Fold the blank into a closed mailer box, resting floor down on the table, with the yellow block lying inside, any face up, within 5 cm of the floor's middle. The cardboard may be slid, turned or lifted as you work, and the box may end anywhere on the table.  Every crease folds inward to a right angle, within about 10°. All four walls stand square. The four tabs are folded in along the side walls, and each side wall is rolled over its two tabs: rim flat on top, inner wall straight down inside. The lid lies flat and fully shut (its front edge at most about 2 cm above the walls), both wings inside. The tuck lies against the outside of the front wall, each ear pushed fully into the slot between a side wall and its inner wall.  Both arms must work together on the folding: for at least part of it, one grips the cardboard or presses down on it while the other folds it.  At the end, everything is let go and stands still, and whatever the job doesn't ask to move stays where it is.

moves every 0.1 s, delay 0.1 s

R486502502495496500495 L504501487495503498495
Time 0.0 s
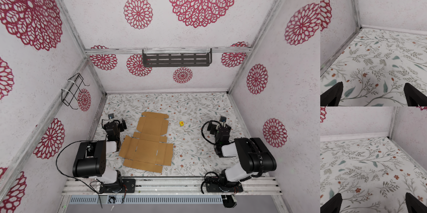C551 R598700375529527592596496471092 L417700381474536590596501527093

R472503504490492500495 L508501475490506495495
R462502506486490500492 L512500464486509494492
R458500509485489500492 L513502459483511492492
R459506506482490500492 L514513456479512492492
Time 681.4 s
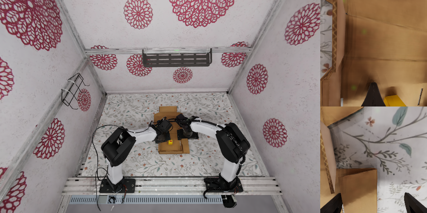C551 R543719355512598517599487500089 L506722355525592530595471509000

R509496501
R508493502
R507489503
R506486503
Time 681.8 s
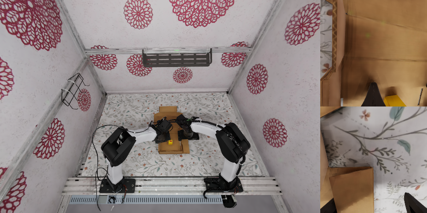C551 R545720354514598515599486499089 L506722355525592530595471509000

R506484503
R506483504
R507483503
R508483503
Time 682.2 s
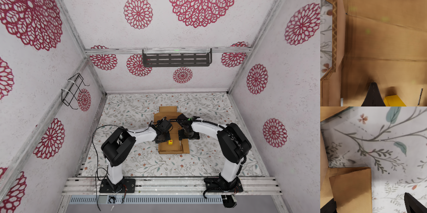C551 R545719354513598516599487500089 L506722355525592530595471509000

R509482502
R510482502
R510483502
R510484502
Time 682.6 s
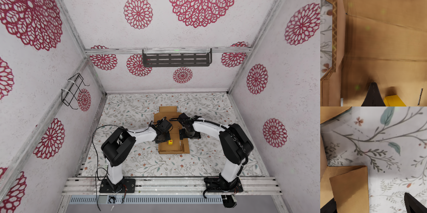C551 R547717355513598517599487499089 L506722355525592530595471509000

R510484502
R509484501
R509484501
R510485501
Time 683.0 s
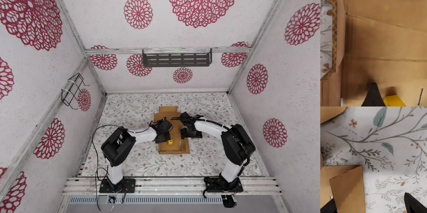C551 R549715355513598516599487499089 L506722355525592530595471509000

R510486501
R511487501
R511488500
R511489499
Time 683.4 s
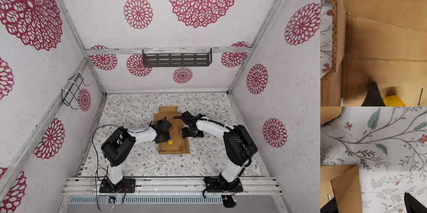C551 R551713355513598517599487499089 L506722355525592530595471509000

R511489498
R511490498
R511491498
R510491498
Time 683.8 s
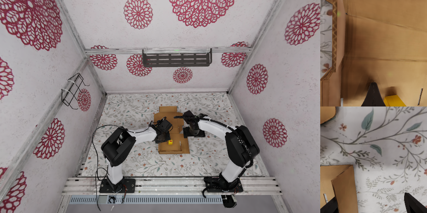C551 R553713356513598517599487499089 L506722355525592530595471509000

R509492498
R509492499
R509492499
R509493499
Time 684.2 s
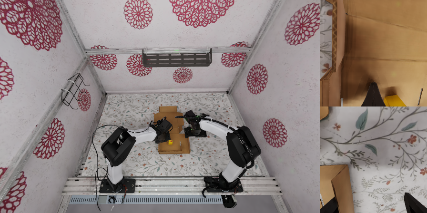C551 R555713355514598517599486499089 L506722355525592530595471509000

R508493499
R506493499
R504492499
R503492499
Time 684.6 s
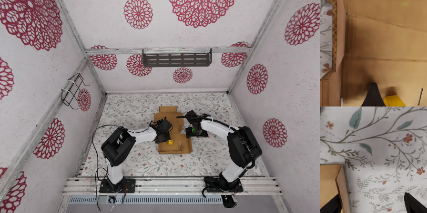C551 R557713355514598516599486499089 L506722355525592530595471509000

R503492499
R503492499
R503492499
R503492499
R502493499
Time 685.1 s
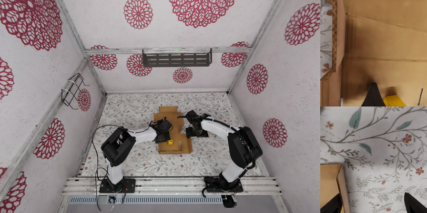C551 R558712355514598517599486499089 L506722355525592530595471509000

R501495499
R501496498
R500496499
R500497499
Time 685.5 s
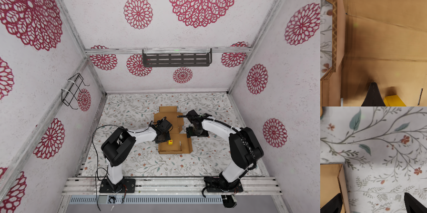C551 R558711355513598517599487500089 L506722355525592530595471509000

R500497499
R500497499
R500497499
R500497499
R500497499
R500498499
R500498499
R500498500
R500498500
R500498499
R497497500 L501498500
R494496500500500502500 L501494501
R491495500500500503500 L501491501
R488495500500500504500 L501488501
R487490501500500505500 L501488501
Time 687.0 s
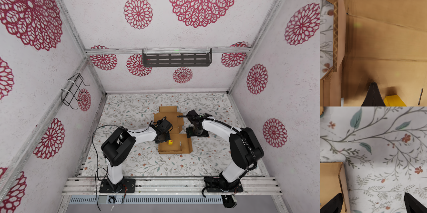C551 R557711355512598516599488500089 L506722355524593529596472510000

R487486502501500506500 L503487502
R486482504501500507500 L505487503
R486481503502500507500 L507486504502500497500
R486480503502500507500 L508486505502500496500
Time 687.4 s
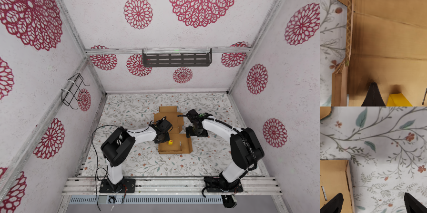C551 R556710355508598516600491500089 L504722354521594528596475510000

R487480502501500506500 L508485505502500496500
R484483502501501508494 L509485505502500496500
R482486503501501509494 L509484506502500495500
R479489502501501510488 L510479506502501495500
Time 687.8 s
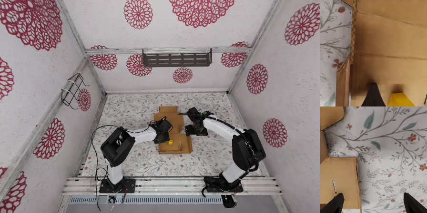C551 R553706354504599515600496500086 L503722353520594528596476511000

R478489502502500510488 L511475506503501495500
R476488504502500511488 L512470507503501494500
R475487505503500512488 L514465509504501493500
R474487507503501512488 L518460513506501491500
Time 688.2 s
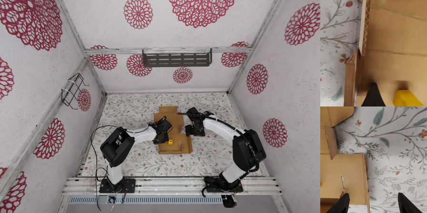C551 R550706353497599513600503500068 L501722351517596524597480511000

R473487507504501513488 L521456516507501490500
R473488508504500512488 L522454519507503489500
R474490508504500512488 L523453521506505488500
R475493507504500511488 L522453522505506487500
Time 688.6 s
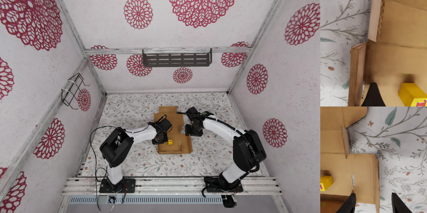C551 R545705353490599514599511499050 L498720349512597520598486512000

R475494506503501511488 L521455521503508487500
R476496505503501511488 L521457519502509487500
R477498504502500511488 L521458517502509487500
R478500503502500510488 L521461516502510488500
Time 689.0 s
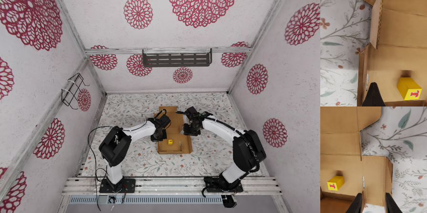C551 R541704354482597515598518499032 L497715350512598514599487508000

R478499503502500510488 L520463515501510488500
R478501503502500509488 L519467516502508489500
R480502503502500507488 L516472515503505490500
R481503503501500506490 L514477515504504491500
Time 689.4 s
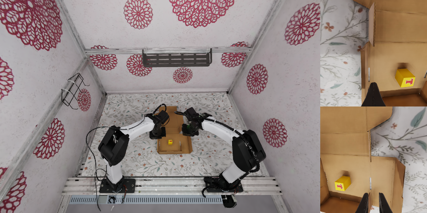C551 R537705354476596516597525499014 L496710350513599508599487502000

R481505503501500505493 L513478515505503492500
R485505503501500504495 L517478518506502490500
R486507502500500504500 L518477520507501490500
R486509502499500504500 L518476521508501490500
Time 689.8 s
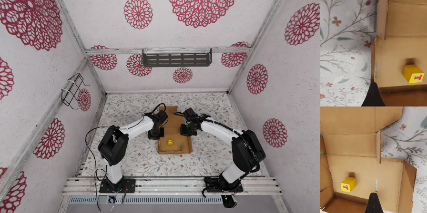C551 R534705355473595517596528500000 L492710349510599504600490501000

R487509502499500503500 L519476522508501489500
R486510502499500503500 L517476522508501490500
R485510501500500503500 L516475522508501490500
R486509501500500503500 L517476522509501490500
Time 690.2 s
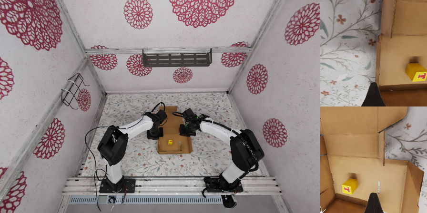C551 R532706355472594517596529499000 L491710348508600502600492500000

R488507501 L519477523509501489500
R491505503 L521477523510501489500
R492504503 L522477523510501489500
R492505502 L523477524510500489500
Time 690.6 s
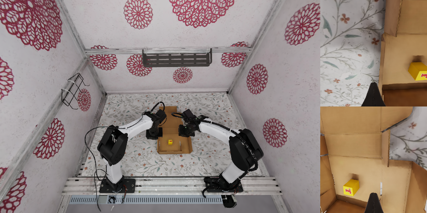C551 R531707355471594518596530499000 L489709348507600500600493500000

R492505502 L523477524510500488500
R492505502 L523477524510500488500
R493505502 L523478524510500488500
R493504501 L523478524510500488500
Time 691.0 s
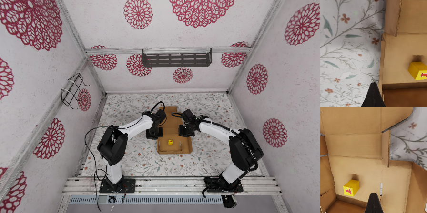C551 R531707355471594518595530499000 L489709348507600500600493500000

R493504501 L523478524510500488500
R493504501 L523478524510500488500
R493504501 L523478524510500488500
R493504501 L522480521509500489500
R493504501 L517486515508501491500
R495503501 L511491509505501494500
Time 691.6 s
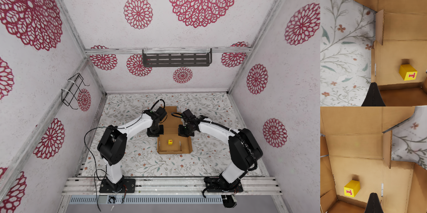C551 R530708355470594517595530499000 L493706352512599505599488500000

R497501501 L508493506504501496500
L507493505503500496500
L507493505503500496500
L507493505503500496500
L507493505503500496500
L506493505504500496500
L506493505503500497500
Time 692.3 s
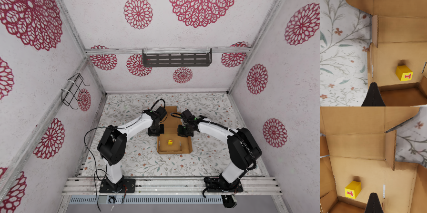C551 R529708355470594517595531499000 L494706353514599506599486499000

L504494504503500498500
L503494502502500498500
L503495502
L503495502
L503495502
L503495502
L503495502
L502495502
L502495502
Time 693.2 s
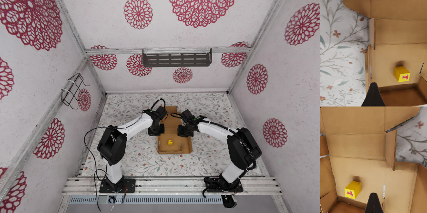C551 R529708355470594517595531499000 L494705353515599507599485499000

L502496501
L501497501
L501498500
L501498500
L501498500
L501498500
L501498500
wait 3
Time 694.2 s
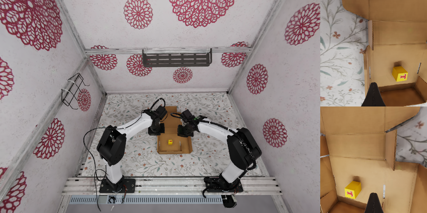C551 R529708355470594517595531499000 L495704354516598508599484499000

hold
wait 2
R498505500 L498502500500500500516
R495510500 L496505500499500499516
R494515499 L494507500498500499511
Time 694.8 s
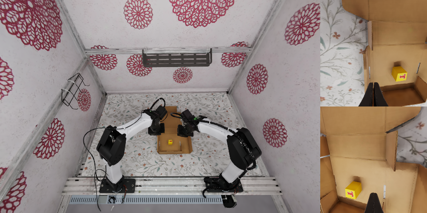C551 R528709355469594517595531499000 L495704354516598509599484499010

R494517498500499500500 L491510499
R496519498 L488513498496501500500
R497521497 L487515497496501501500
R497522496 L490515496496501501500
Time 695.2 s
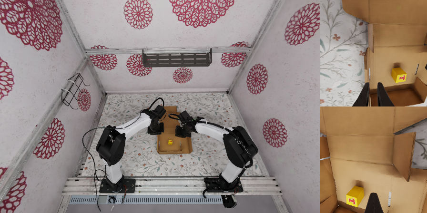C551 R525712356468593517595532501000 L494704355519598509598481500015

R498520496 L493515496497501501500
R500516496 L494514495497501501500
R502514497 L494514495497501502500
R504514497 L494515495497501502500
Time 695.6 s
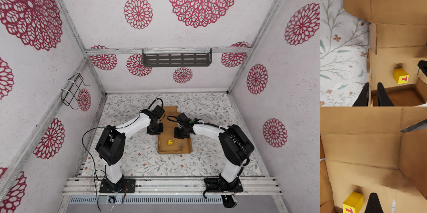C551 R523716356468593517594533501000 L494705355519598508598480499015

R505516496 L494516495497501502500
R506517496 L494517495497501502500
R506515495 L494515495497501502500
R506512496 L494514495497501502500
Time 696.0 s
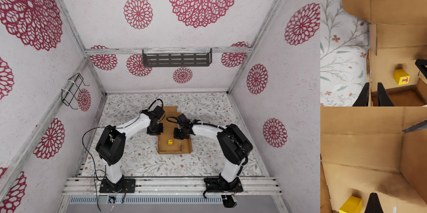C551 R523719356467593517594533501000 L494706355520598508598480499015

R506510496 L494513495497501502500
R506510496 L494514495496500503500
R506510495 L494513494496500503500
R507510494498500497500 L494513494496500503500
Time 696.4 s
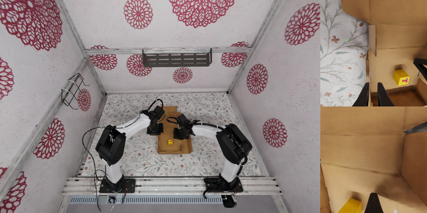C551 R523719356467593518594533501000 L494707355520598509598480499015

R507509494498500497500 L494513495496500503500
R507509494498500497500 L494513495496500503500
R507508494498500497500 L494513494496500503500
R507508494 L494513495496500503500
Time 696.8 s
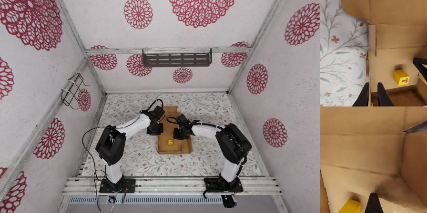C551 R523720356467593518594533501000 L494707355520598509598480499015

R507507494 L494513494496500503500
R507507495 L494513494496500503500
R507507494 L494513495496500503500
R507507494 L494513494496500503500
R507507494 L494513495496500503500
R507507494 L494513495496500503500
R507507494 L494513494496500503500
R507507494 L494513494496500503500
R506506495 L494513495496500503500
R504504497 L494513495496500503500
R504504497 L494513495496500503500
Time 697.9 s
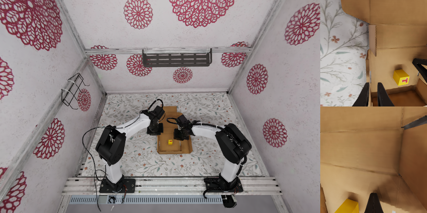C551 R523721355468593517595533501000 L494707355520598509598480499015

R504504497 L494513495496500503500
R504503497 L494513495496500503500
R504504497 L494513495496500503500
R504504497 L494513495497500503500
R504503497 L495510495497500502500
R504503497 L497506498
R504503497 L499502500
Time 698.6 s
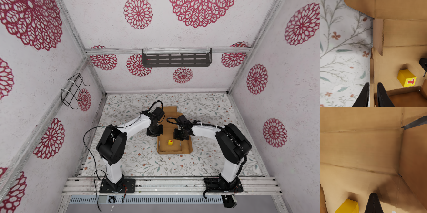C551 R523721355468593517595533501000 L493709354518598506598482500015

R504504497
R504503497
R504503497
R503503497
R502502499500500499500 L500503500
R500501500 L500504500
L501505501
L501505501499501500500
L502505501
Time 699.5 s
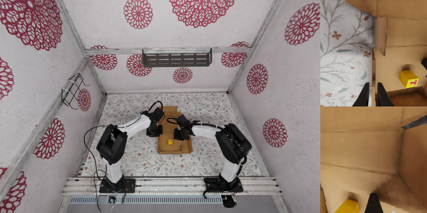C551 R523721355468593517595533501000 L492710354518598505598482500015

L502505501
L502503502
L502503502
L501503501500500496495
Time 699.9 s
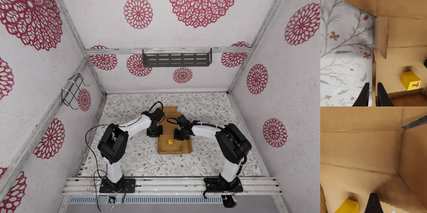C551 R523721355468593517595533501000 L492712354518598504598482499015

L500503500499500494495
L499501501500500492500
L500497502501500490500
L501494502502501489500
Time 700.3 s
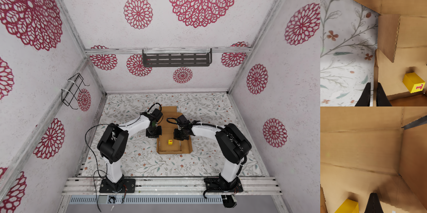C551 R523721355468593517595533501000 L491715353522598502598478500011

L501491502503501489500
L502488503504501489500
L502487503504501488500
L502487504504501488500
